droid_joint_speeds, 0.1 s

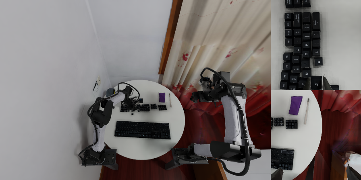R joints -12 77 99 -85 -7 -12, 275 -347 319, 46 2 -89, 3 -100 -1, 92. L joints -24 121 86 -42 28 64, 376 62 52, 1 -50 -86, -100 1 -1, 16. Camera -127 53 883, 65 1 -76, -1 -100 -2

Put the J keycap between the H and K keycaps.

[0.00, 0.00, 0.00, 0.00, 0.00, 0.00, 0.00, 0.00, 0.02, -0.07, 0.09, 0.00, 0.00, 0.87]
